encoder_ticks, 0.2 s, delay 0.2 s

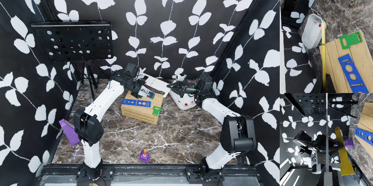R joints 4 96 66 28 -77 89, 388 -105 304, 15 99 0, -2 0 -100, 4. L joints -28 107 110 -57 28 95, 380 17 257, 23 -65 -72, -67 44 -60, 4. Camera -120 63 871, 63 0 -78, 1 -100 1
2099,3135,2802,2369,1173,3061,4,1725,3268,3297,1398,2363,3132,4

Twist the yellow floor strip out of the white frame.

2098,3140,2804,2369,1177,3066,0,1727,3254,3291,1386,2380,3137,0
